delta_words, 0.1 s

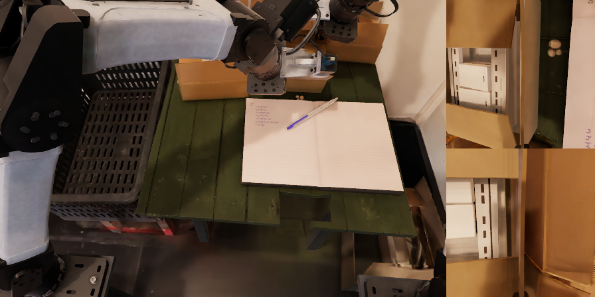R 189 451 554, -19 91 36, 9 -35 93, 1. L 84 462 456, 26 81 53, -7 56 -82, 2. Camera 550, -3 85 52, 100 4 0

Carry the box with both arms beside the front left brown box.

R left 9 down 11 near 2 tipnear 2 ccw 1 tipleft 2 close 1 L right 4 down 7 cw 1 tipright 1 close 2
